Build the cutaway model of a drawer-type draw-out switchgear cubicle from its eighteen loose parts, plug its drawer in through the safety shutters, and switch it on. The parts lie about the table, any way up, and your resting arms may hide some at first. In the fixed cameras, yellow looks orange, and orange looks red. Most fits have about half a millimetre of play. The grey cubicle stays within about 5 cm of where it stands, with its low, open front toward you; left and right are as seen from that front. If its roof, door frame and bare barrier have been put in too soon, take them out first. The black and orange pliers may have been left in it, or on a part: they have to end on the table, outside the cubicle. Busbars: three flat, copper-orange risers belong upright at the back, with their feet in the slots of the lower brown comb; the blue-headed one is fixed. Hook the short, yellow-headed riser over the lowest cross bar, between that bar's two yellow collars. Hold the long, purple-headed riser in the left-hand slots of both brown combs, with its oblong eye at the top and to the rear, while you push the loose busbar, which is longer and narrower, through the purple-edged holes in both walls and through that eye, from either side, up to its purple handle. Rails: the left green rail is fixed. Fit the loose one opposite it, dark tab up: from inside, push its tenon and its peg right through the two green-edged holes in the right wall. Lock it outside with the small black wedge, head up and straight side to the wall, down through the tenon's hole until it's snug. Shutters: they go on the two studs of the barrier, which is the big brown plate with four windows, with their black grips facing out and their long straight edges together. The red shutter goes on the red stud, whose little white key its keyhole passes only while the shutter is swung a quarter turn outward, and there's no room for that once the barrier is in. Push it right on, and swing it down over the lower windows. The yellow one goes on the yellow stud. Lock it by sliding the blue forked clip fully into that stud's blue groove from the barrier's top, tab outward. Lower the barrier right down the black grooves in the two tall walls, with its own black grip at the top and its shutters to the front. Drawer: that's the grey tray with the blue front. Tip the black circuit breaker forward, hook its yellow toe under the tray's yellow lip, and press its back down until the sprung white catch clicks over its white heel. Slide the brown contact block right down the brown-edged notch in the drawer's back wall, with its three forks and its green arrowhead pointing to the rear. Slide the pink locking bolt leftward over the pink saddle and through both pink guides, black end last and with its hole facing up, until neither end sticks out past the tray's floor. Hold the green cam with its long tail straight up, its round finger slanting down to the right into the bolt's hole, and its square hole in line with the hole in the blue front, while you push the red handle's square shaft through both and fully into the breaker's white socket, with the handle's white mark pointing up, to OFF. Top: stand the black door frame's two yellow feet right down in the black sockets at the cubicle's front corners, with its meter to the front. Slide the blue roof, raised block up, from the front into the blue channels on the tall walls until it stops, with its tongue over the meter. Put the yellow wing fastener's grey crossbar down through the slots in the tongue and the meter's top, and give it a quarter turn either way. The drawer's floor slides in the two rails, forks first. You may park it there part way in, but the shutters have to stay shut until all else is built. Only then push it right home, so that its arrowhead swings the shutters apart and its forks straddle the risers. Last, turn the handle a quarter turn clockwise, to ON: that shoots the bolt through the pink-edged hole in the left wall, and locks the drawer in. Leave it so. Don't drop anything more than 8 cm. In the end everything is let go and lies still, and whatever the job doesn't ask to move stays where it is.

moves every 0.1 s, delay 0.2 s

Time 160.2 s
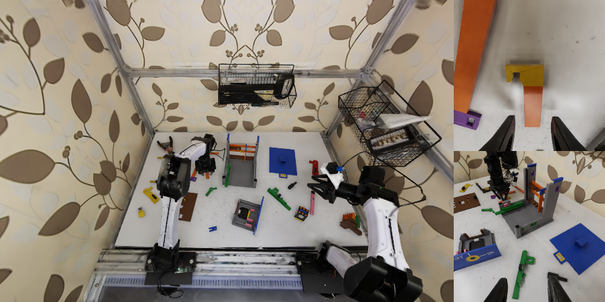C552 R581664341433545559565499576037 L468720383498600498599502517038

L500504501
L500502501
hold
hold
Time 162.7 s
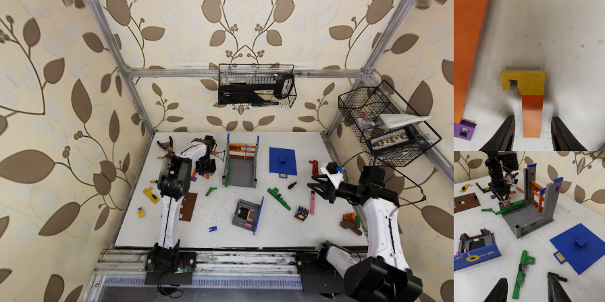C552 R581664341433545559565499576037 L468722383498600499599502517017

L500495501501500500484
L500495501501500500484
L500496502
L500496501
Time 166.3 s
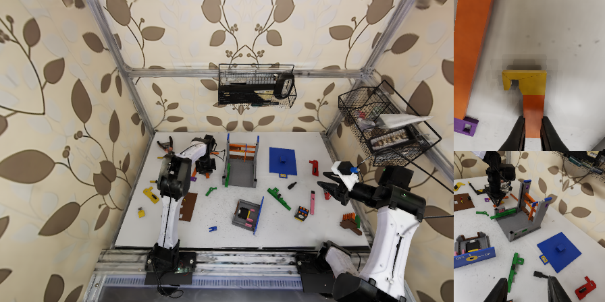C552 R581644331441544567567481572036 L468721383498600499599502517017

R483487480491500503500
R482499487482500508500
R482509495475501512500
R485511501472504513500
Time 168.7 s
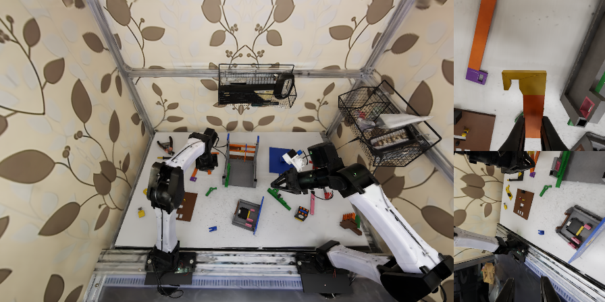C552 R542652333427567515568572509023 L474698372503600508599497511017

R508503534508497502500 L529493483501507492490
R512507541508497502500 L537494480502509491490
R508505532508497501500 L531496484502508492490
R509505530508496502500 L534495493503507490490
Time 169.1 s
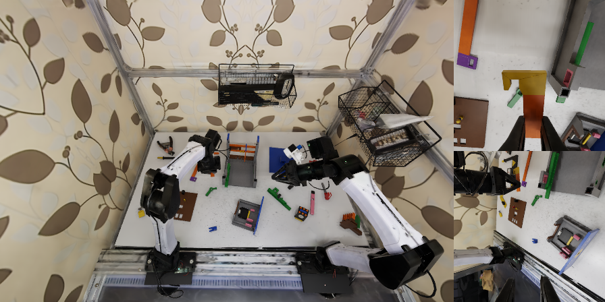C552 R545657343428567516569572507023 L481693367508599511600491504017

R513504531509496503500 L538497499504508489490
R518508537508497503500 L545499501504510488490
R513507530507497502500 L538500501503508491490
R513508527508496503500 L541498500503509490490
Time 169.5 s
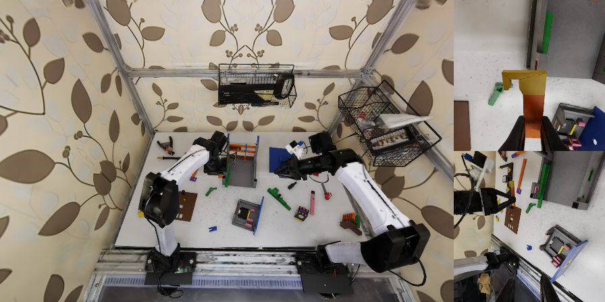C552 R551662352427566516568573507023 L490690366517597516598483496017

R516507528509497504500 L543496502504509489490
R521511534508498504500 L550494503505510488490
R516509528507498503500 L542496503503509490490
R499507520507497502500 L542497502503509490490
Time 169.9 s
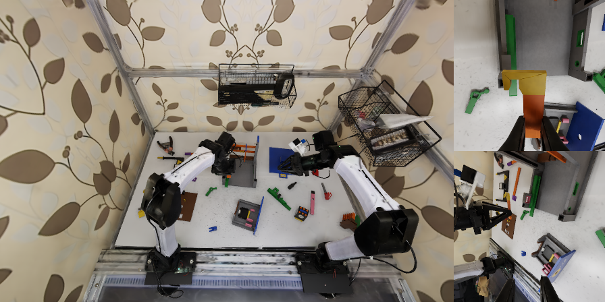C552 R557667359425564517566575507023 L501688365527595519596476486017

R486504513508496502500 L544499500503510489490
R478506511507496502500 L550499497503511489490
R481509508504498501500 L543501498502510490490
R489507506 L543499497502510490490
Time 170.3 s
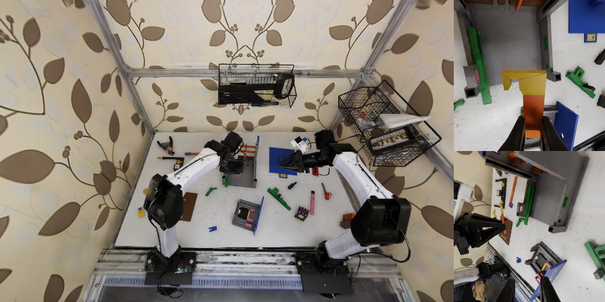C552 R556670364425563519565575511023 L512684364536591521592469477017

R495505506 L543498496502510489490
R498504506 L545497495503510489490
R498504504 L542497495502510490490
R498505503 L538499495501509491490
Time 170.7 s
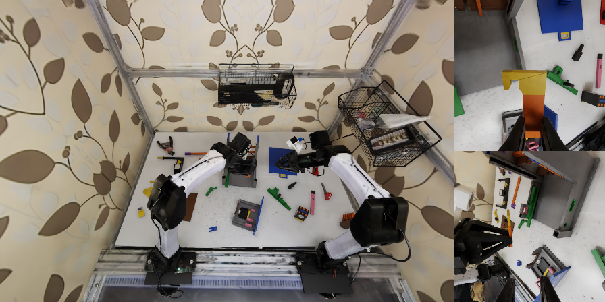C552 R554671365424562519564576512023 L522682362545587521587462468017

R498505502 L532500497501508492490
R499505501 L528502497501507493490
R500503501 L525502497500506494490
L523503498500506495490
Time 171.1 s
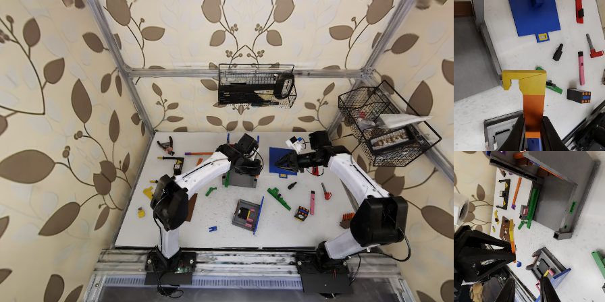C552 R553671365424562519564576513023 L530679360552583520582458461017

L522504499500505495490
L521505499500505495490
L521505498500505495490
L520505498500505495490
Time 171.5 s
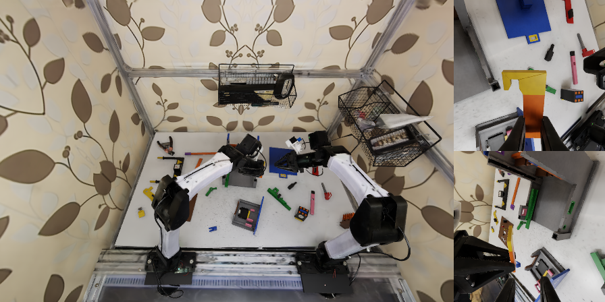C552 R554672365424562520565575513023 L533678359555582519580456458017

L518506499499505496490
L515507500499504497490
L513508501499503498490
L512508501499503498490
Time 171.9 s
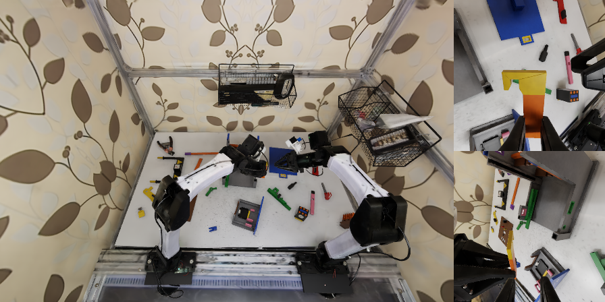C552 R554672365424562520565575513023 L536677358557580519578455457017

L512508501499503498490
L511508501499503498490
L510507500499503498490
L506504500
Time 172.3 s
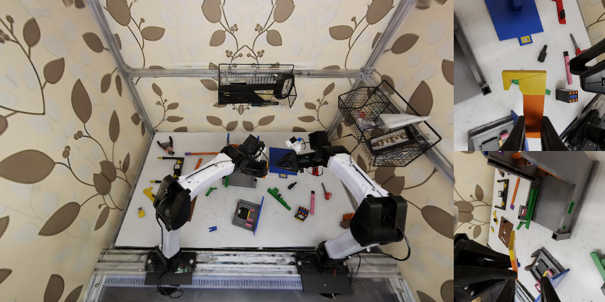C552 R554672365424562520565575513023 L537678359557580518578454456017

L504500500
L502499500
hold
hold
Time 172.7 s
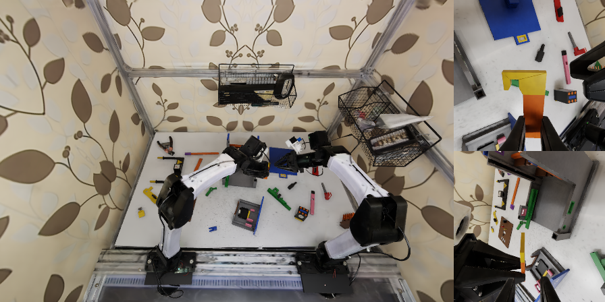C552 R554672365424562520565575513023 L539680359559579516576453455017

hold
hold
R494501502500499501500
R489503503
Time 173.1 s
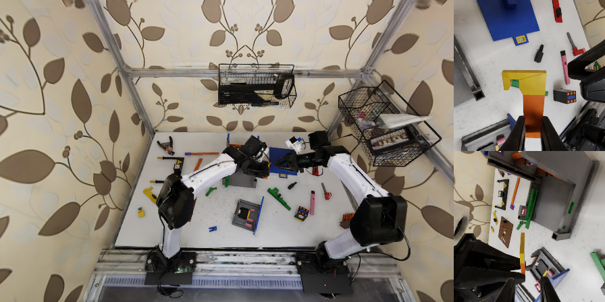C552 R554672365424562520565575513023 L539679359559579516576453455017

R485505505501498501500
R486505507
R490505508
R492505507
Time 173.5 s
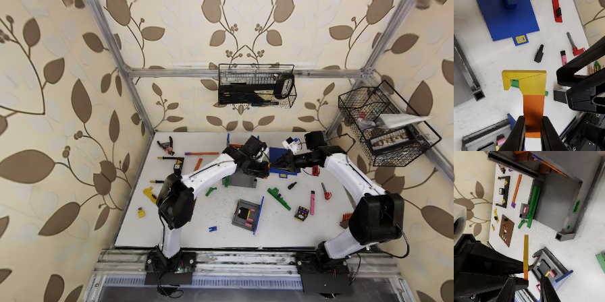C552 R549673365423562517564576514023 L539679359559579516576453455017

R493504507
R494504506
R495504506
R495504506
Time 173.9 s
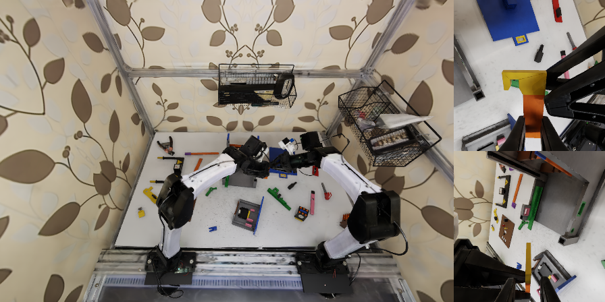C552 R546675366423562517564576515023 L539679359559579516576453455017

R496503505
R497503505
R499502504
R500501504
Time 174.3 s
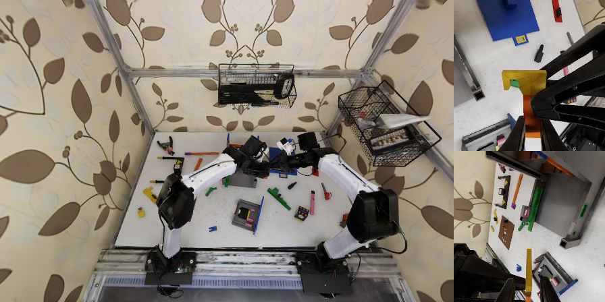C552 R545676367423562517564576514023 L539679359559579516576453455017

R500501504501501501477
R500500503501501501477
R500501503501501501492
R500500503
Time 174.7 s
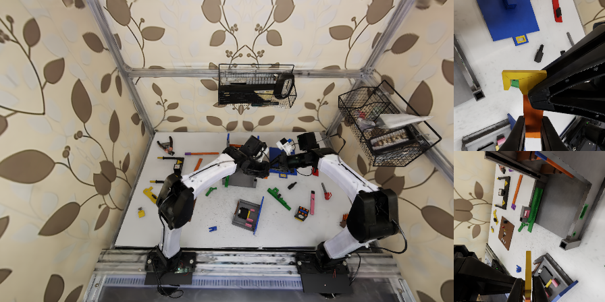C552 R545676367423562518564576514004 L539680359559579516576453455017

R500499503
R500499503
R500499502
R500499502
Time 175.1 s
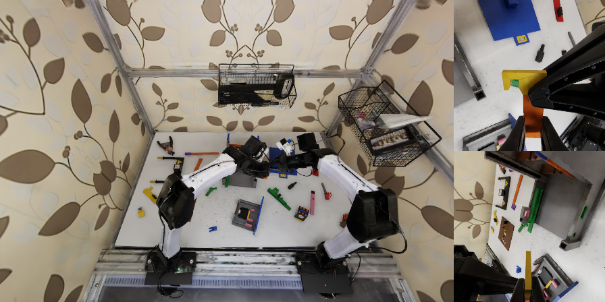C552 R545677367423561518563576515004 L539680359558579516576453455017

R500499502
R501499502
R501499502
R501499502
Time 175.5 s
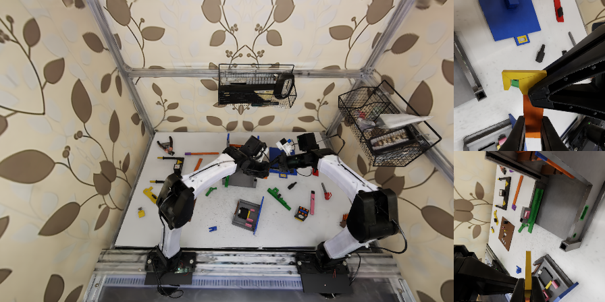C552 R545677367423561518563576515004 L539680359558579517576454455017

R501499502
hold
R500499502
R500499501
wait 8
L500499499499500500514
L500499499499500500514
L500499499500500500512
R500500497 L498500501
R500500496 L498500502
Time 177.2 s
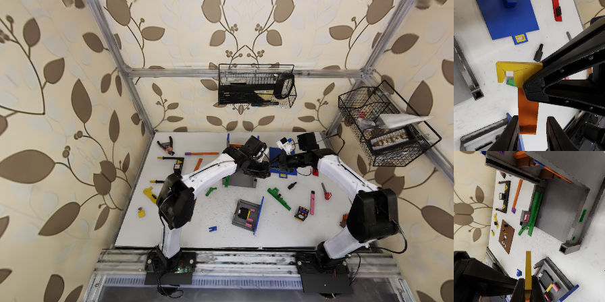C552 R545676369423561520564576513004 L539680358559579516576452455029

R500500496 L498500502
R500500496 L498500502
R500500496 L498500502
R500500496 L494496502
R500500497 L490492503501499501500
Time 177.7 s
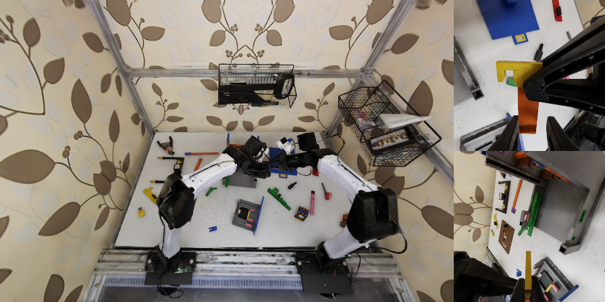C552 R545676369423561520564576514004 L539680358559579515576452455029

R500499497 L485486503
R499499498 L482480503502498500500
R499498499 L481473500
R499498500 L482470498503500498500
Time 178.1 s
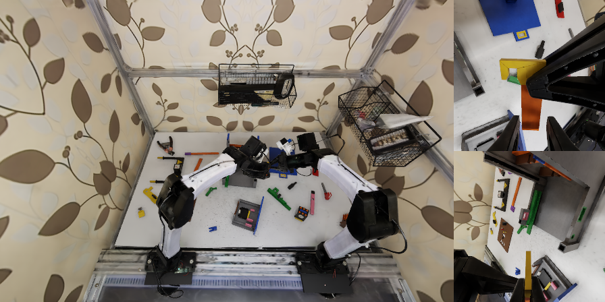C552 R545677368423561519564575514004 L537679357558580514576453456029

L487477498
L491486500
L494494501
L495496502
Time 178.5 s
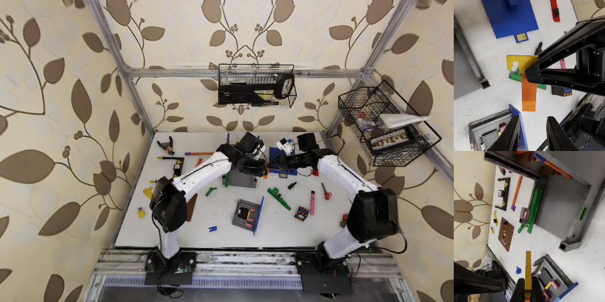C552 R545677368423561518564576514004 L534673357559579516576453455029

L495495502
L495495503
L496495502
L498495501
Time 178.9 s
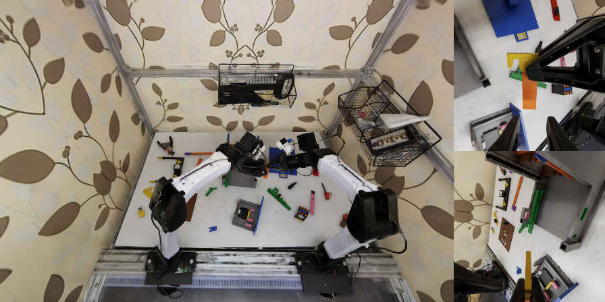C552 R545676368423561518563576515004 L533673357558580516576453455029

L500496499
L500498499
hold
hold
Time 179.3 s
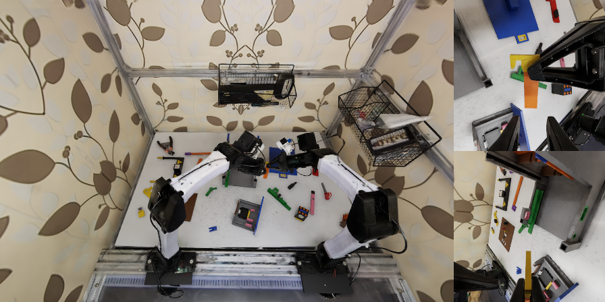C552 R545676368423561518563576515004 L533672357559579516576453455029

hold
R495504501502500495496 L488499504501501500500
R489508503503501491496 L477498508502502500500
R484512504505502487496 L464497511503503500500
R482514506507503484496 L457499510504504501500
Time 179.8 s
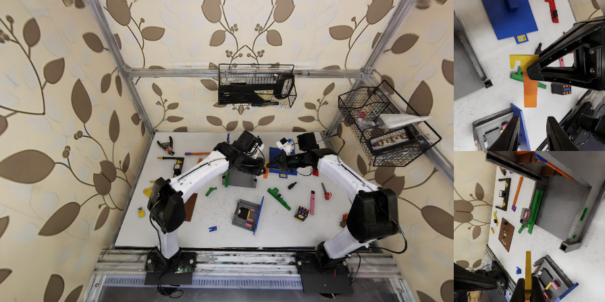C552 R544676368424562519565574516004 L531670358560578517575453453029

R485515509508505483496 L459503506503506501500
R487513512510507483496 L460504502503507501500
R487511513511508484496 L460505499503507501500
R487509514511509484496 L461505498504507501500
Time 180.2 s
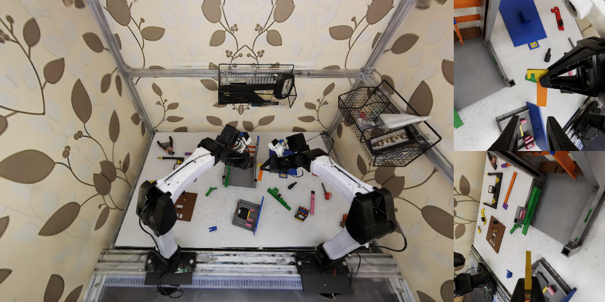C552 R537679367433571522574564521004 L516667363561576521574455450029

R487507513512510485496 L460504496505508500500
R487504514513510486496 L460503495505508499500
R487502514514510487496 L461504494505508499500
R487499514515511488496 L462504492505508499500
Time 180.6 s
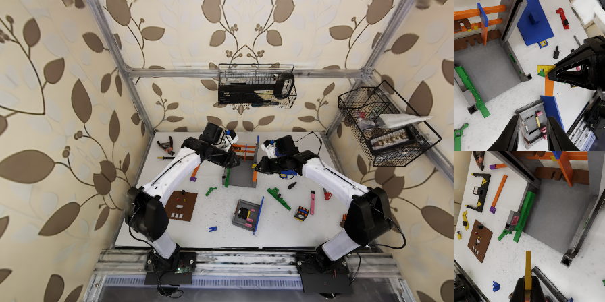C552 R530681367444577531583550524004 L502666365562575524572458445029

R487497514516512488496 L462504489506508499500
R487494514517512489496 L464505487506508499500
R489496519518513491496 L463504485507508498500
R491499525518514492496 L464504483508508498500
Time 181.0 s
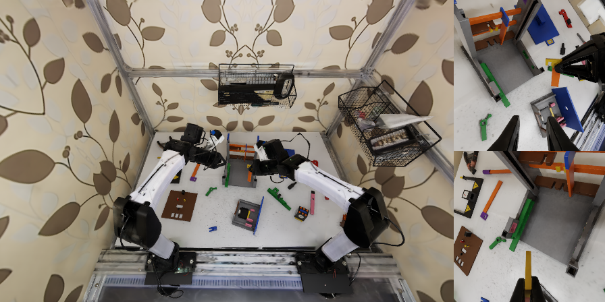C552 R524681367454578543589538526004 L487664364563572528570462439029

R493501528518514492496 L466505483508508497500
R495506531518514492496 L467505480510507497500
R495507533519514493496 L468505478511507497500
R496506534519513494496 L469505477512507497500
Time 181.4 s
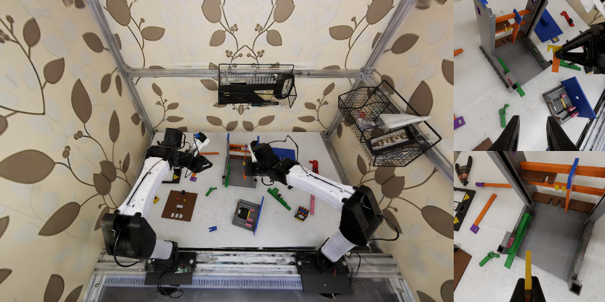C552 R520683371464575556593527524004 L474663360565568535568469433029

R497508534520514493496 L470503475514507497500
R497509533521514492496 L471504473516507497500
R498507527519513493496 L480506476513507497500
R499508525520514493496 L482505475515506498500
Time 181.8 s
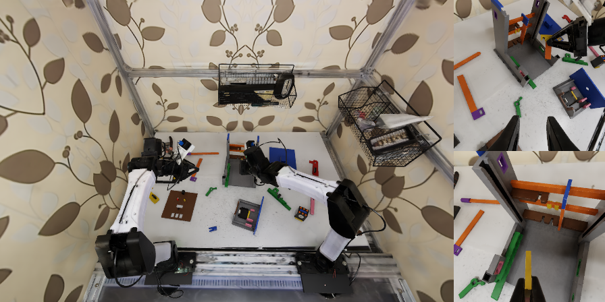C552 R517687380475567569597518518004 L460662353566561545567480429029

R501509525522516492496 L482505474517505498500
R503513523524518492496 L483506473518504498500
R505518519524520491496 L486505475518503499500
R509515513522520492496 L497504483512505498500
